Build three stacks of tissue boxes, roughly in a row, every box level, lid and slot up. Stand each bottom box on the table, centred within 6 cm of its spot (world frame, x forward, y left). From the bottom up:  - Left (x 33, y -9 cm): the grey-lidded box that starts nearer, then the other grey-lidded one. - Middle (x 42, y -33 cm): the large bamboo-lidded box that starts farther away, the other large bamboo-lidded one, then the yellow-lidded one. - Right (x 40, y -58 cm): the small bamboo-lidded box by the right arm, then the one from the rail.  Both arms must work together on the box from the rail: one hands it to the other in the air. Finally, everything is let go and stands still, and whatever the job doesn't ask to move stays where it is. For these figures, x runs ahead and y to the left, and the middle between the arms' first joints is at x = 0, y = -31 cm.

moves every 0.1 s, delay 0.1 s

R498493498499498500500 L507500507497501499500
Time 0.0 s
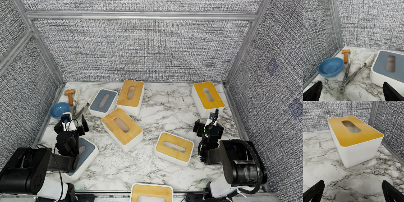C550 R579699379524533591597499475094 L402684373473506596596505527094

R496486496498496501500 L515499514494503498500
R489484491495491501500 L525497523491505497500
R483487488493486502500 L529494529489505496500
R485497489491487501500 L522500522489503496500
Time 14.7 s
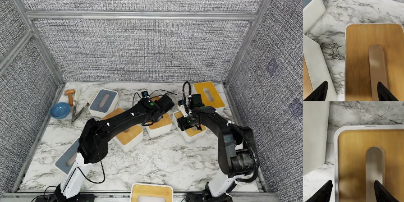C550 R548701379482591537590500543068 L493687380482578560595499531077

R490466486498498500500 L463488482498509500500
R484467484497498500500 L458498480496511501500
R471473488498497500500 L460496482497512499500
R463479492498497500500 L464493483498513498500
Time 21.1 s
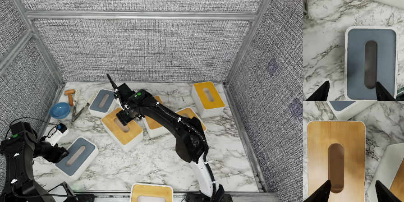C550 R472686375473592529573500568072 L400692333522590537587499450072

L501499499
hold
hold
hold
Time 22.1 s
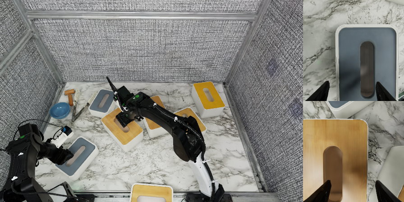C550 R470694376474592528573500568072 L404700333526591533585495447072

R492525512 L497525518503498503500
R492522512 L497525518503497503500
R495514509501499502460 L497523516502497503500
R497507507501499501460 L496521516502497503500
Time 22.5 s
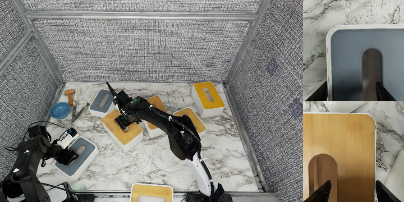C550 R468702378474592528573500568055 L406708336527590534585495447072

R498502505500499501473 L495513512502497503460
R498502504500499501479 L494507509502498503460
R498502504500499501479 L494502507501498503475
R498502503500499501479 L495502505501498503480
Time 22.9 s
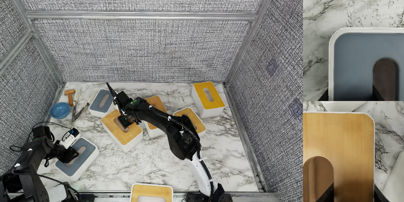C550 R468702379474592529573499568049 L406711338526590535585496447049

R498502503 L495502505500498503480
R498502504 L496502504500498503480
R498492504500499502490 L496502504
R498482504501499503490 L496502504
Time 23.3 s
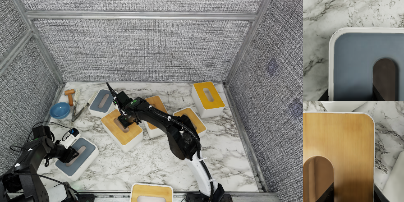C550 R468702379474592529573499568049 L405711339525590535585497448049

R498468504502499504490 L496495503
R498453504504499505490 L496487503
R497445505505499507490 L496483503
R496428506508501509490 L497464507501497502490
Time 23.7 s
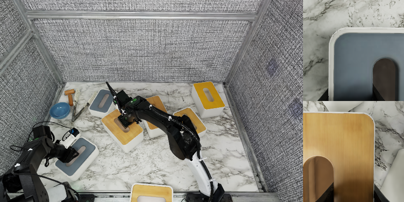C550 R469699378475593528573499568049 L405710338525591534585496448049

R497414505509502511490 L500448510502495502490
R498422505509502511490 L500455510502495502490
R506423504508506511490 L506471512501490501490
R515426501507511511490 L511490512497485500490
